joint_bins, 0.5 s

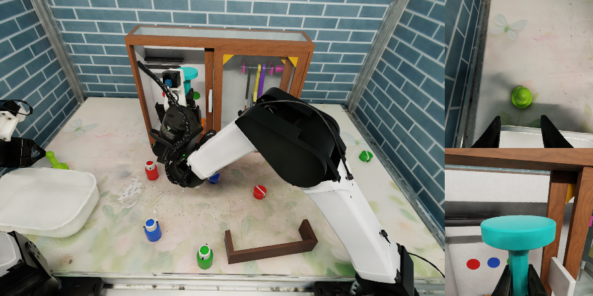R joints 59 135 82 79 63 -26, 408 73 228, 97 -13 20, -14 -99 3, 18. L joints 42 77 40 -17 28 32, 291 460 109, 69 0 -72, 0 -100 1, 46. Camera -118 -12 522, 74 -2 -68, 1 -100 3

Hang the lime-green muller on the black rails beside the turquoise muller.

110 145 162 100 108 144 0 112 153 168 87 101 124 125
